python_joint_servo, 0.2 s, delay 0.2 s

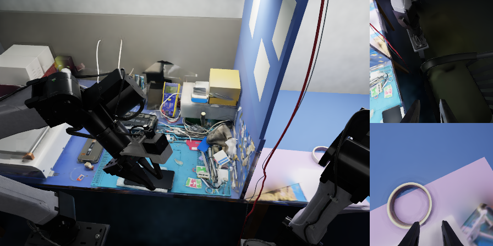R joints -42 91 44 -1 -10 -11, 316 -526 65, 61 -29 -74, -45 -89 -2, 31. L joints -62 62 71 -67 33 40, 36 34 270, -27 -65 -72, -93 37 1, 28. Camera -245 -62 709, 72 8 -69, 11 -99 0
right.servo_j([-0.728, 1.585, 0.760, -0.013, -0.182, -0.198])
right.gripper.move(0.031)
left.servo_j([-1.083, 1.076, 1.236, -1.164, 0.582, 0.699])
left.gripper.move(0.028)

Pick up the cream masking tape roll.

right.servo_j([-0.684, 1.820, 0.826, 0.188, -0.149, -0.170])
right.gripper.move(0.030)
